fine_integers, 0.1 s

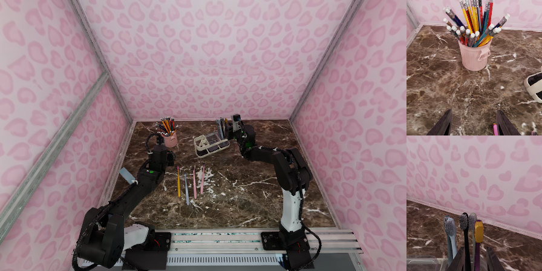R 554 -87 172, 89 43 -14, 42 -90 -4, 24. L 371 253 157, 84 6 -54, 8 -100 1, 49. Camera -112 51 889, 63 0 -77, 0 -100 -1
55431,-8746,17177,-21173,-4370,-18232,2385,37105,25274,15703,-27278,-1139,-14864,4891

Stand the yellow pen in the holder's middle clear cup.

54269,-9102,17565,-20943,-4353,-18472,2552,34132,23862,11724,-29589,-1549,-9089,4107
